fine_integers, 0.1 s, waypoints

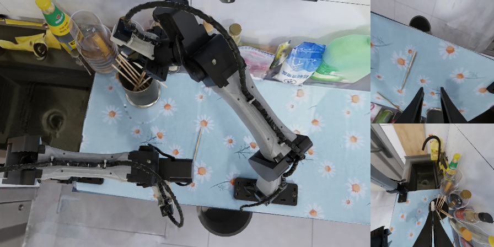R 262 95 359, 7 80 -60, 99 -11 -3, 3. L 17 11 97, -2 -11 -99, -32 94 -9, 31. Camera -8 -53 1021, 19 2 -98, 11 -99 0
26153,9488,35891,-17681,-15668,-8598,336,1666,1101,9745,5081,-30556,1595,3145

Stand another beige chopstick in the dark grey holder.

30912,12009,40891,-19539,-11574,-12187,0,1204,-3977,6745,-896,-32940,260,3144
